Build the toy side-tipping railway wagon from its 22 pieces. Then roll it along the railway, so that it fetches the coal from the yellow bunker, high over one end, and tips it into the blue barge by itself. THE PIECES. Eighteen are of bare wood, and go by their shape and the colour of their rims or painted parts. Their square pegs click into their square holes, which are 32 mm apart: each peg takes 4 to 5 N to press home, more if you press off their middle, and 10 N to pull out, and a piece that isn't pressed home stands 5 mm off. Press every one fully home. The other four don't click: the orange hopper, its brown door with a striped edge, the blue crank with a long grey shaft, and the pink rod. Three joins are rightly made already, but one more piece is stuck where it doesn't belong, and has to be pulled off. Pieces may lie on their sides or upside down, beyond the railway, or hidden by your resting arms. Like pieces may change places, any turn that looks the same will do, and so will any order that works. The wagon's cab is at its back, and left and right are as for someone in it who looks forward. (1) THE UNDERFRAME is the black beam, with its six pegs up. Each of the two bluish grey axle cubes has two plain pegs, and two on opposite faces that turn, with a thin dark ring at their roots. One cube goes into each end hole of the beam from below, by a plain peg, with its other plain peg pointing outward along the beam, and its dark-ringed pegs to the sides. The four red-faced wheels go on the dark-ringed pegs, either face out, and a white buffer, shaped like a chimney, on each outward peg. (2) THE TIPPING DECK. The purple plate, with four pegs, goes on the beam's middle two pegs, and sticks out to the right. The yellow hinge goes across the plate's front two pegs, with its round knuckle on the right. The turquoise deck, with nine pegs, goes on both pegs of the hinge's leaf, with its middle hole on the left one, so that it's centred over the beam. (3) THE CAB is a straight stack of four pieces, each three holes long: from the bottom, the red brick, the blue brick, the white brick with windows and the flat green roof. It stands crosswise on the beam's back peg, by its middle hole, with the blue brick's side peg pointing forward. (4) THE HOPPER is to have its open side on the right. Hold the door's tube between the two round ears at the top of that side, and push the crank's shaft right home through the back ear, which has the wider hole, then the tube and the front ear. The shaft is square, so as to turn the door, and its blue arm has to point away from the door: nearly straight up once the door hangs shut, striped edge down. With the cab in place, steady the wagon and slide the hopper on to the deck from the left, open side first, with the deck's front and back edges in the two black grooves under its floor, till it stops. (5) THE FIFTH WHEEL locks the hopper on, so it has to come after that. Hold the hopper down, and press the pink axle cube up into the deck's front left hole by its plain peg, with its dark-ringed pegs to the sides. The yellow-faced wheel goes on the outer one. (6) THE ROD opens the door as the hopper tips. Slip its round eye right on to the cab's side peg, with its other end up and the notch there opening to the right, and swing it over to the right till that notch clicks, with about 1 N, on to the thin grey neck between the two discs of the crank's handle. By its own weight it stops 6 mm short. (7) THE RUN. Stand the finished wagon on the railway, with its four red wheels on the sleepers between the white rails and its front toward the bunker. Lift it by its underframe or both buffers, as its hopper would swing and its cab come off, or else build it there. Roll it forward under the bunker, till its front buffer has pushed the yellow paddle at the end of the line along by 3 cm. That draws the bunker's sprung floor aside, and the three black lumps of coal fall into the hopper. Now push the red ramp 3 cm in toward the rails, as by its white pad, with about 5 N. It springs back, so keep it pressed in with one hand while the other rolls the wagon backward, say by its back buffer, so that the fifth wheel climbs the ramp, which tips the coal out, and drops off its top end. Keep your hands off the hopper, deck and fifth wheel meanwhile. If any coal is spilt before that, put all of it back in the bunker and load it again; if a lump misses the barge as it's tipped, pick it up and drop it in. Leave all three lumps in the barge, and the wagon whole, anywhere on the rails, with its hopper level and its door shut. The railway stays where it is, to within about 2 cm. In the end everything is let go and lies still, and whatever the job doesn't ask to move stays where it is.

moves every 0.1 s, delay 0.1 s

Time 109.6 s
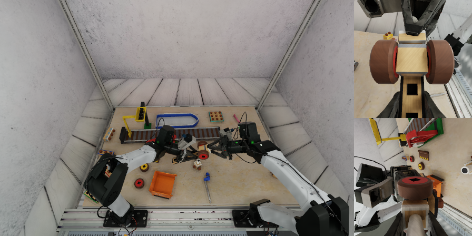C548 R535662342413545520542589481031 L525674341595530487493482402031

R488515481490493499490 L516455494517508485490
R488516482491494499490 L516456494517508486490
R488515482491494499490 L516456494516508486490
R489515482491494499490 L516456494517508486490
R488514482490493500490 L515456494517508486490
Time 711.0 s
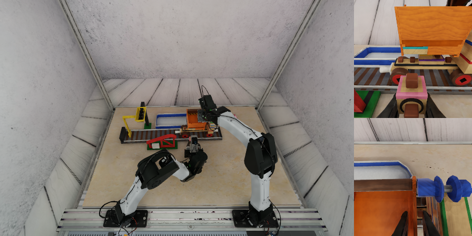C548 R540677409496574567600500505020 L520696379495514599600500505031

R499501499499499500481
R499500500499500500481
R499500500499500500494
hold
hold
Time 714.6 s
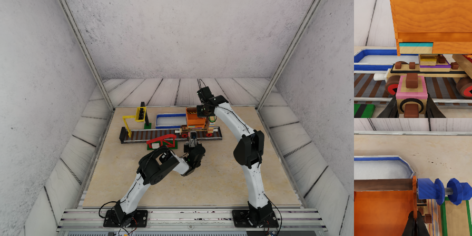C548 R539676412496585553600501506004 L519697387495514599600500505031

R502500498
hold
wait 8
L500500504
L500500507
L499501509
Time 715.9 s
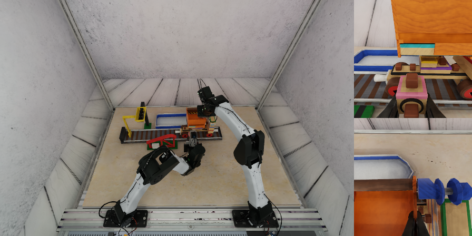C548 R540676412496585553600501506004 L519697388495514599600500505031

L499503509
L499505508
L500505508
L500504507
L501504506
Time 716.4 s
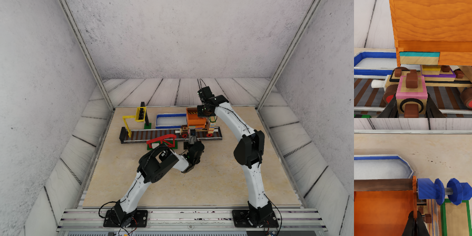C548 R540676412496585553600501506004 L519696392495513599600499505031

L500504505
L501505505
L500506504
L500506503
L500505501
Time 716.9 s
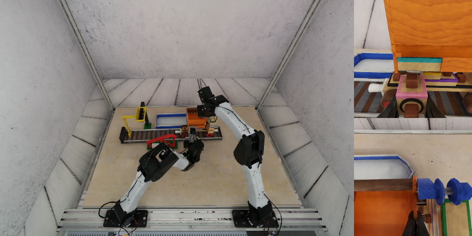C548 R540676412496585553600501506004 L519696394495513599600499505031

L500504500
L500504500
L500504500
L500504500
L500504500
L500504500
L500504500
L500504500
L500503500
L500503500
L499502500
L499502500
L500502499
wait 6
L500500502
L500499505
L500498505
L500497507
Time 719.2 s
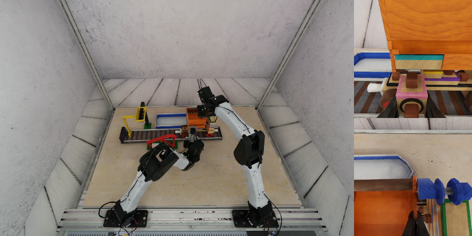C548 R540676412496585552600501506004 L519697395495514599600500505031

L499496509
L499497508
L499498505
L500499502
hold
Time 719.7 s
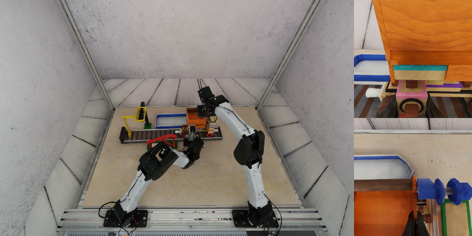C548 R540676412496585552600501506004 L519696397495514599600500505031

hold
hold
L500498501
L500499501
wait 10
L500497501
L501495501
L500493501
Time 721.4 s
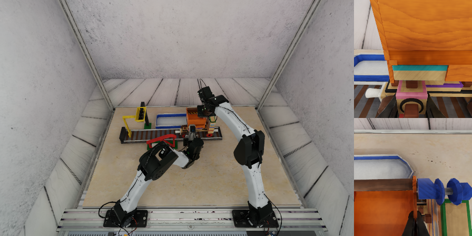C548 R540676412496585552600501506004 L519696398495515599600500505031

L500492501
L500493500
L500493500
L500492500
L500492500
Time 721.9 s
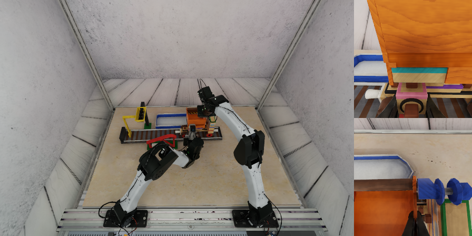C548 R540676412496585552600501506004 L519696398495515599600501505031

L500492500
L500492500
L500492500
L500492500
L500491500
L500491500
L500491500
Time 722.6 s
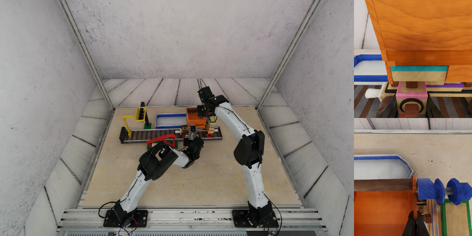C548 R540676412496585552600501506004 L519697398495515599600502505031

L500491500
L500492500
L500493500
L500495500
hold
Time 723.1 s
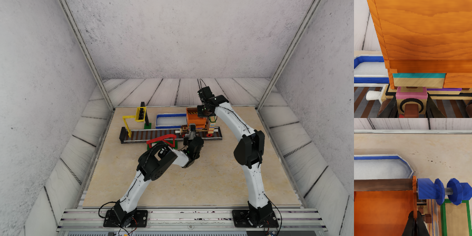C548 R540676412496585552600501506004 L519695398495515599600500505031

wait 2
R506522489491499494498 L500474503507499493490
R513544478483497487498 L500448506513498486490
R520565464474495481498 L498418507520497477490
R529585449464493475498 L495392507527495469490
R530584451465493475498 L495397507526496470490
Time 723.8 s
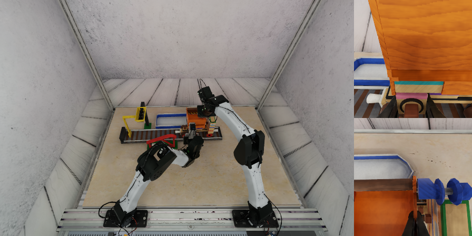C548 R540676411496585552600501506004 L519693398496514599600499505031

R530580454467493475498 L496400507525496472490
R531580452466493474498 L496401507525496473490
R532581450465492473498 L496401507525496473490
R532582449464493474498 L495399507525495472490
R531583448464493475498 L495397507526495470490
R530581450465493476498 L495397507526495469490
R529581452466494476498 L495397507526495469490
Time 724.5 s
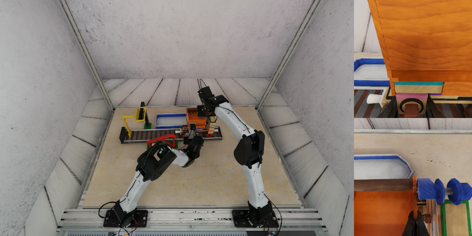C548 R540676411496585552600501506004 L519693398496514599600500504031

R529581451465493476498 L495398506526496470490
R530581451465493475498 L495399507525496471490
R530581451465493475498 L495399507525496471490
R530581451465493475498 L495399506525496471490
R530581451465493475498 L495399507526496471490
R530581451465493475498 L495400506525496471490
R530581451465493475498 L495400506525496471490
R530581451465493475498 L495399507525496471490
R530581451465493475498 L495400507525496471490
R530581451465493475498 L495399506526496471490
R521559467475495482498 L498428506518497479490
R512537483486498490498 L500456505511498488490
R506517493494499496498 L500479503505499494490
R500497504501501501498 L500502500499500501490
R498493505503501502498 L499508499498500502490
R497489507504501504498 L499513498497500503490
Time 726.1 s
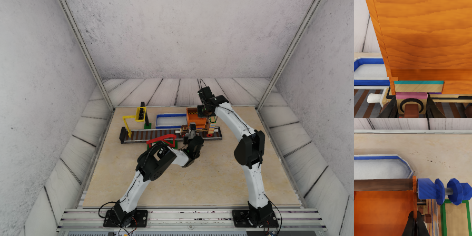C548 R540676411496585553600501505004 L519693398496515599600501504031

R497489507504500503498 L499510499
R497490505503500503498 L499509499
R496490505503500503498 L499509499
R497490505503500503498 L499509499
R496490505503500503498 L499509499
R496490505503500503498 L499509499
R496490505503500503498 L499509499
R496490505503500503498 L499509499
R496490505503500503498 L499508499
R496491505503500503498 L499508499
R496491506504500503498 L499508499
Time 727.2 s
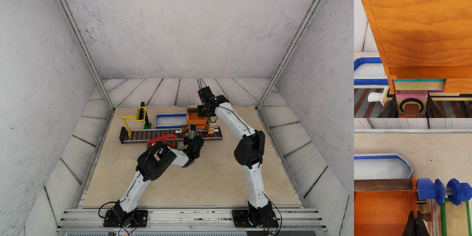C548 R540676411496585552600501505004 L519694398496515599600502504031

R496491507504500503498 L499507499
R496492508504500502498 L499507499
R496492508504500502498 L499507499
R496491508504500502498 L499507499
R496491508505500503498 L499507499
R496492508505500503498 L499507499
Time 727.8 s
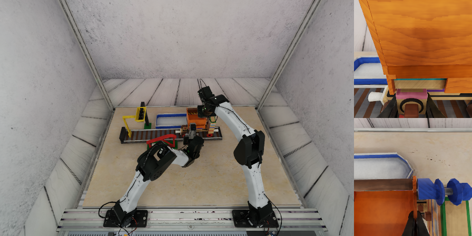C548 R540676411497586551600501505004 L519694398496516599600503504031

R496492508505500503498 L499506499
R496492508505500503498 L499506499
R496492508505500503498 L499506499
R496492508505500503498 L499506499
R496492508505500503498 L499507499
R496492507505500503498 L499506499
R497492507505500502498 L499506499
R498492506504500502498 L499506499
R498491505503500502498 L499506499
R498491505503500502498 L499506499
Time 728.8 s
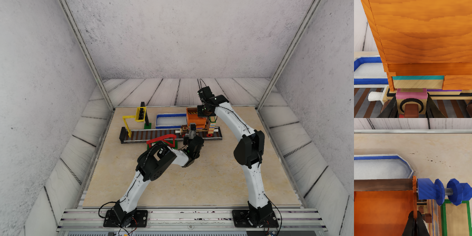C548 R540676411496585552600501505004 L519694398495516599600503504031

R505516492494499495498 L500479503506499493490
R512541480484497488498 L501452506513498485490
R521565462473495481498 L498418508521497475490
R529589444462493474498 L494386508529495466490
R529587446463493474498 L495390508527495468490
R532586447463493474498 L495395507526495471490
R532583448464493474498 L495395507526495471490
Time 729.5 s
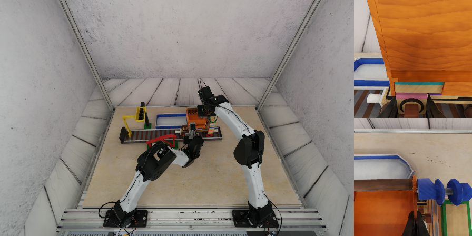C548 R540676411496585552600501506004 L519693398496514599600500504031

R532583448464493474498 L495395507526495471490
R532583448464493474498 L495395507526495471490
R532583448464493474498 L494395507526495471490
R532583448464493474498 L495395507526495471490
R532583448464493474498 L495396507525495471490
R532583448464493474498 L495396507525495471490
R532583448464493474498 L495396506525495471490
R531583447463493474498 L494396506526496471490
R531583447463493474498 L494396506526496471490
R522561464474496482498 L497426505518497480490
R513539480485498490498 L500456505510498488490
R506518492493500496498 L500479502504499495490
R499497503501501502498 L499502499498500502490
R497493504502501503498 L499508498497501503490
R497490504503501504498 L499513497496501504490
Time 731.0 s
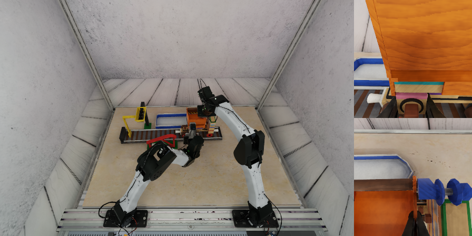C548 R540676412496585552600501506004 L519693398496515599600501504031

R497490504503501503498 L499510498498501502490
R497490504503501503498 L499509498498501502490
R497490504503501503498 L499509498498501502490
R497490504503501503498 L499509498498501502490
R497490504503501502498 L499509498498501502490
R497490504503501502498 L499509498
R497490504503500502498 L499509498
R497490504503500502498 L499509498
R497491504503500502498 L499509498
R497491504503500502498 L500508498
R497490504503500502498 L500506499
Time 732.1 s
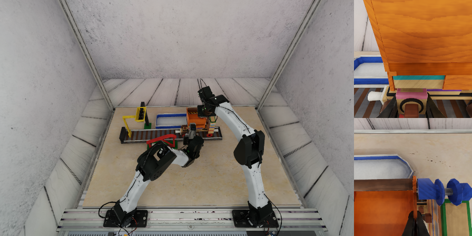C548 R540676412496585552600502505004 L519694398496516599600502504031

R497490504503500502498 L500504499
R497490504503500502498 L500504499
R497490504503500502498 L500504499
R497490504503500502498 L500503499
R497491505504500502498 L500503499
R497491505504501502498 L500503499
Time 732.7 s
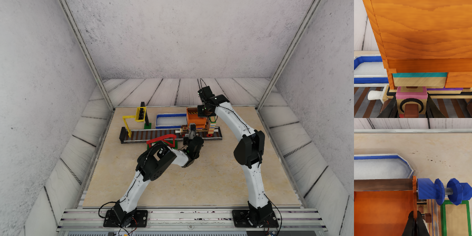C548 R540676411496585552600502505004 L519695398496517599600503504031

R498492505504501502498 L500502500
R497492505504501502498 L501502500
R498492505503501502498 L501502500
R497492505504501502498 L501502500
R497492505504501502498 L501502500
R498492505504501502498 L501502500
R498492505504501502498
R498492505504501502498
R497492505504501502498 L503500498501500499490
R497492505504501502498 L505499497503501497490
R498492505503500502498 L505496497503500497490
R498492505503501502498 L504492498503500497490
R498493505503501502498 L503492498502500498490
R498492505504501502498 L502492499502500498490
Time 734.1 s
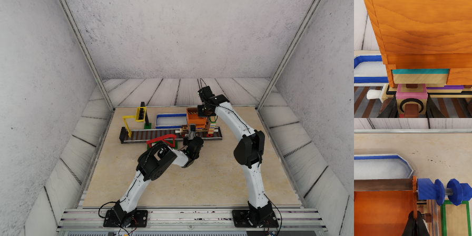C548 R540676411496585552600502505004 L519696398496516599600502504031

R497492505504500502498 L503492498502500498490
R497492505504500502498 L503492498502500498490
R497493505503500502498 L503492498502500498490
R498492505504501502498 L503492498502500498490
R498492505504501502498 L503492498502500498490
R498492505504501502498 L502492499502500498490
R497492505503500502498 L502492499502500498490
R497492505503500502498 L502492499
R497492505504500502498 L502493499
R498492505504501502498 L501493499
R498492505504501502498 L502493499
R498493505503501502498 L502494499
R498493505503500502498 L501493499
R498493505503500502498 L501494499
R498492505504501502498 L501494499
R498492505504501502498 L501494499
R498493505504501502498 L501494499
R498493505503500502498 L501494499
R498493505503500502498 L501494499
R498493505503500502498 L501495499
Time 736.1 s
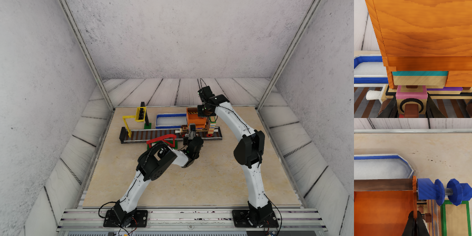C548 R540676411496585552600502505004 L519695398496515599600501504031

R498492505504501502498 L501495499
R498492505504501502498 L501495499
R498492505504501502498 L501496499
R499495505503501501498 L502491499502500498490
R500497505 L502487499503500497490
R500499505502501500498 L503485499504500496490
R501500505 L503484499504500496490
R501502505 L503482499504500496490
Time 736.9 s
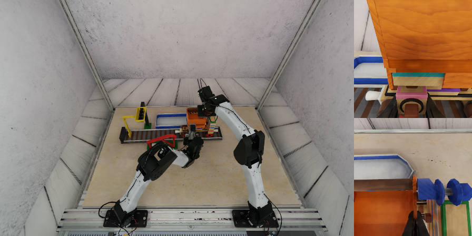C548 R540676411496585552600502505004 L519694398496514599600500504031

R502504505501501499498 L504481499504500496490
R503505505 L504479499505500495490
R503505505 L504479499504500496490
R503505505 L504480499504500496490
R503505505 L504481499504500496490
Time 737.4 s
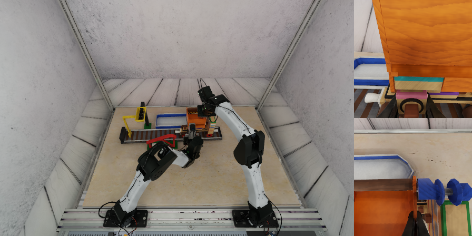C548 R540676411496585552600502505004 L519693398496512599600498504031

R503505505 L504481499504500496490
R503505505 L504481499504500496490
R503505505 L504481499504500496490
R503505505 L504481499503500497490
R503505505 L504482499503500497490
R503505505 L504482499503501497490
R503505505 L504482499503501496490
R503505505 L504482499503501496490
R503505505 L504482499504501496490
R503504505 L504481499504501496490
R503503505 L504481499504501496490
R503503505 L504481499504501496490
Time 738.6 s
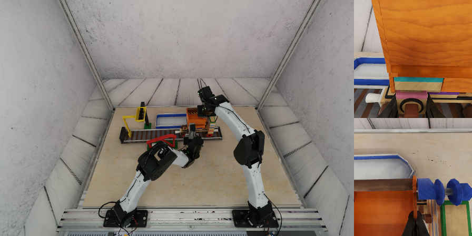C548 R540676411496585552600502505004 L519693398496513599600499504031

R507522492493499493498 L502467502507499492490
R511540480485497488498 L500453505510498489490
R518560466476495483498 L498426506517497480490
R525580453467494477498 L496399507524496472490
R526578454468494477498 L496402507523496473490
R526576456469494476498 L497406507522496475490
R526576456468493476498 L497406507522496476490
R528577454467493475498 L497406507522496476490
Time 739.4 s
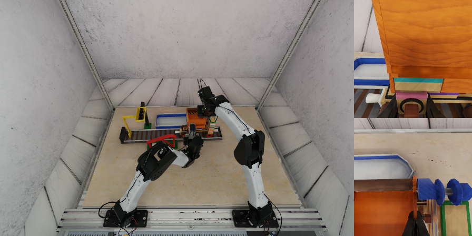C548 R540676411496585552600502505004 L519693398496513599600499504031

R526576454468494477498 L497404506523496474490
R524576455468494478498 L496402506523496472490
R525576455468494477498 L496403507523496473490
R526576454468493477498 L497404507523496474490
R526576454468494477498 L497404506523496474490
R526576454468494477498 L497404507523496474490
R526576454468494477498 L497404507523496474490
R526576454468493477498 L497404507523496473490
R526576454468493477498 L497404506523496473490
R526576454468494477498 L497404506523496473490
R526576454468494477498 L497404507523496473490
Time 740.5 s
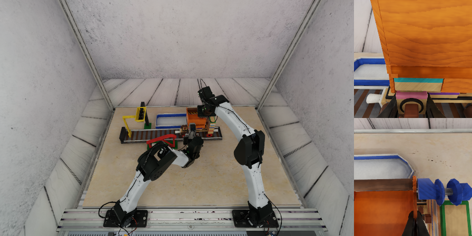C548 R540676411496585552600502505004 L519693398496513599600500504031

R526576454468493477498 L497404507523496473490
R527578455468493476498 L497402507523496473490
R527579455468493475498 L496400507524496472490
R528580453467493475498 L496399507524496472490
R528581452466493474498 L496398506524496472490
R528581452466493474498 L496398506524496472490
R528581452466493474498 L496398506524496472490
R528580452466493475498 L496398506524496472490
R528580452466493475498 L496398506524496472490
R528581452466493474498 L496399506524496472490
R528581452466493474498 L497401506524497472490
R528581452466493474498 L498404505524497472490
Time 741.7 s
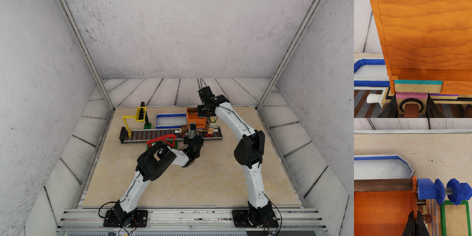C548 R540676412495585552600502505004 L519692398495513599600501505031

R528583451465493474498 L499408503524498472490
R528583451465493474498 L499408503525498471490
R528583450465493474498 L499409503525498471490
R528583450465493474498 L499409503525498471490
R522568462472494479498 L501439502517500480490
R515552473479496485498 L504470501509501489490
R509536482486498490498 L503489499504502494490
R503519491493499495498 L503508497499502499490
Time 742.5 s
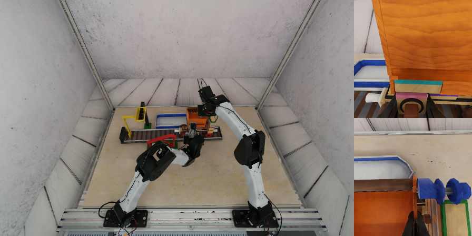C548 R540676412495585553600503505004 L519691398494514599600502506031

R503516492494499496498 L501512497499502500490
R502513493495499496498 L501517497498502501490
R502514493495499496498 L501517497
R503514493495499495498 L501517497
R503514493495499495498 L501517497
R503514493495499495498 L501517497
R503514493495499495498 L501517497
R503514493495499495498 L501516497
R503514493495499495498 L501516497
R503514493495499495498 L501516497
R503514493495499495498 L501516497
R503514493495499495498 L501516497
R504513494495499495498 L501516497
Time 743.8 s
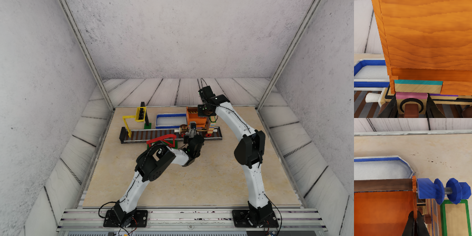C548 R540676412495585553600504504004 L519691398494514599600502506031

R504513494495499495498 L501515497
R504513494495499496498 L501514498
R504513495495499496498 L502513498498502502490
R504513495495499496498 L502513498498502502490
R504513495495499496498 L502513498498502502490
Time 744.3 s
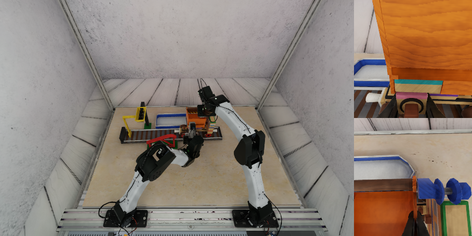C548 R540676412495585552600503505004 L518691398495514599600501505031

R504513495495499496498 L502513498498501502490
R505513495495499495498 L502513498498501502490
R505513495495499496498 L502513498498501502490
R505512495495499496498 L502513498498501502490
R505512495495499496498 L502513498498501502490
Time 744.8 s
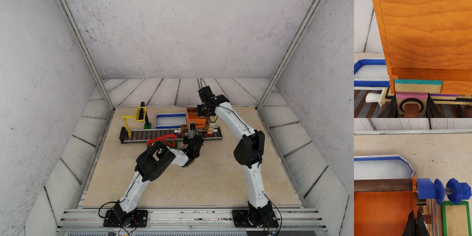C548 R540676412495585552600503505004 L518691398495514599600500505031

R511533481486497490498 L501487501503500495490
R517553467478495484498 L499461503509499489490
R523573454469493479498 L498436505515498482490
R529592441460491473498 L496412507520496475490
R529589444462491473498 L498414507520497477490
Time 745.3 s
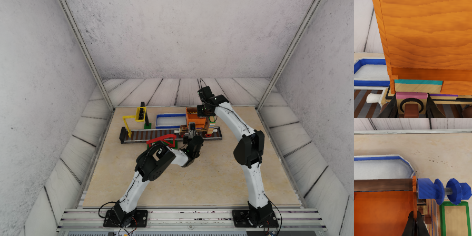C548 R539676412495585552600503505004 L518692398495514599600500505031

R530586446463492473498 L498417507519497479490
R533584445463492472498 L499416507519497479490
R535585443462491472498 L499416507519497480490
R534586442461492472498 L499414507520497479490
R534586441461492473498 L498412507520497477490
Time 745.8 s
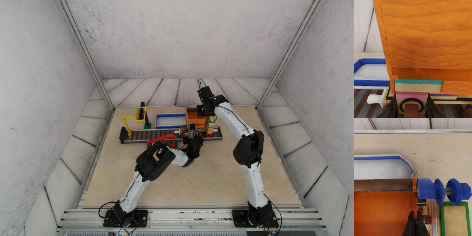C548 R539676412495585552600503505004 L518692398495514599600500505031

R534589439460492473498 L498406507522497475490
R535592437459492472498 L497401506523496473490
R536592437458491471498 L498402506523497474490
R537592437458491471498 L498403506523497475490
R537592437458491471498 L497403506523497475490
R536592437458491471498 L498403506523497475490
R536592437458491471498 L498403506523497475490
R536592437458491471498 L498403506523497475490
R536592437458491471498 L498403506523497475490
R537592437458491471498 L498403506523497475490
R536592437458491471498 L499404505522497475490
R536592437458491471498 L499405505522497475490
R536592436458491471498 L499406505522497475490
